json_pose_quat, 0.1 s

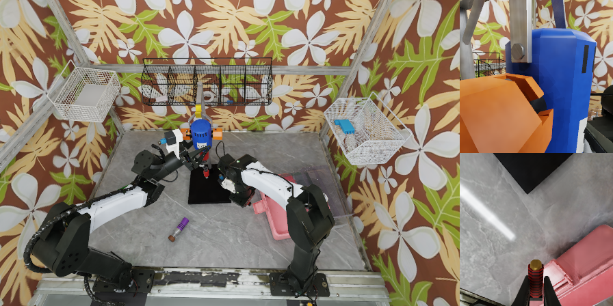R 267 -122 100, 7 -14 -99, 81 -58 14, 13. L 350 30 352, 50 -82 29, -85 -52 -2, 62. Camera -127 -66 871, 64 1 -77, 2 -100 0
{"right": {"position": [0.267, -0.122, 0.100], "rotation": [0.077, 0.888, 0.454, 0.002], "gripper": 0.013}, "left": {"position": [0.350, 0.030, 0.352], "rotation": [0.388, 0.517, -0.297, 0.702], "gripper": 0.062}}

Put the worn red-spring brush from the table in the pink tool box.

{"right": {"position": [0.285, -0.147, 0.115], "rotation": [0.048, 0.939, 0.342, 0.003], "gripper": 0.011}, "left": {"rotation": [0.388, 0.517, -0.298, 0.703], "gripper": 0.050}}
